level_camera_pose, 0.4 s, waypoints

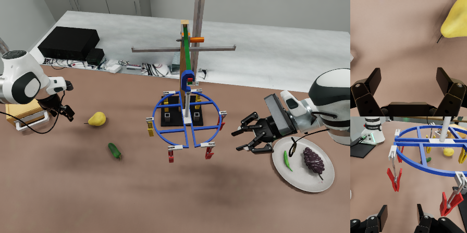R 206 572 295, -79 60 -8, -12 -2 99, 52. L -529 738 505, -2 100 -3, 95 0 -31, 88. Camera 839, 0 82 57, 100 0 0
R552643324421560492488498599052 L368685376498600497595500469088

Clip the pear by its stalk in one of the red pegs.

R559643343449586495490500600052 L383681381496600495576500435088
